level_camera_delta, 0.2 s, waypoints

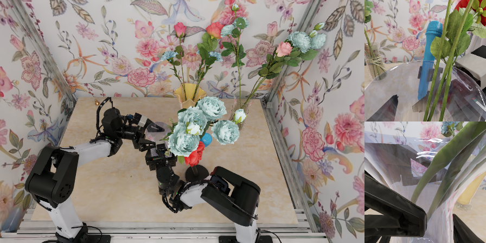R -89 702 446, -21 -3 98, 98 2 21, 74. L -85 650 452, 99 1 -17, -17 1 -99, 69. Camera 879, 0 78 63, 100 0 0

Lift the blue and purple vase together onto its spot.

R507527494503501500494 L503522497503502498494
